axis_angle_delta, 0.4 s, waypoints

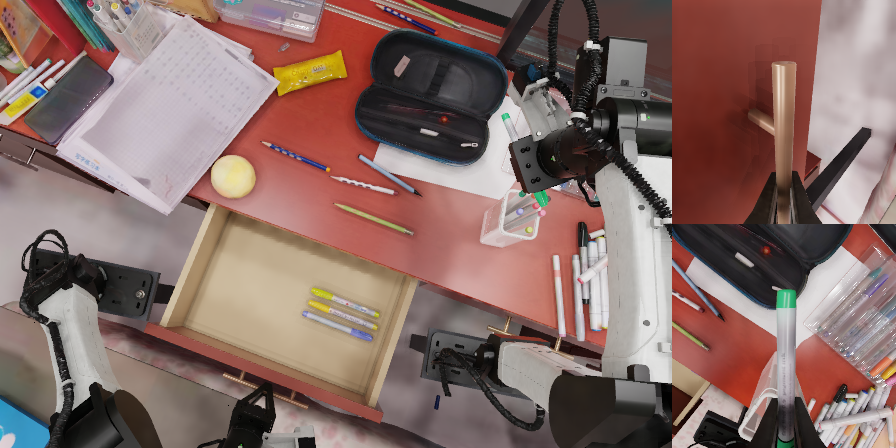R 279 -288 345, 16 9 -98, 51 -86 0, 11. L -124 21 68, 70 -10 -71, -70 11 -71, 9. Camera 28 -74 1027, 17 3 -99, 20 -98 0

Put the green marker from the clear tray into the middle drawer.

right position: -13.2 10.9 -1.0; rotation: 0.01 0.00 1.00 23.9; gripper: 0.0
left position: 0.0 0.0 0.0; gripper: 0.0
